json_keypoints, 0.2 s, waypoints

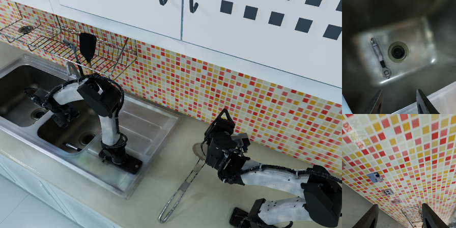R 188 -50 297, 97 26 4, -4 31 -95, 59. L 29 604 78, 32 27 -91, 93 -29 24, 46. Camera -441 -187 994, 59 32 -74, 48 -88 0
{"right": {"points": [71.9, -81.0, 292.2, 189.4, -62.4, 334.8, 186.0, -37.7, 259.4]}, "left": {"points": [-9.4, 572.0, 187.0, 59.8, 594.3, 86.0, -1.3, 613.4, 69.9]}}

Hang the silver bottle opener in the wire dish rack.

{"right": {"points": [71.9, -80.9, 292.4, 189.4, -62.4, 335.3, 186.0, -37.5, 259.3]}, "left": {"points": [-6.2, 588.0, 147.2, 54.1, 607.2, 40.1, -8.9, 618.7, 26.6]}}
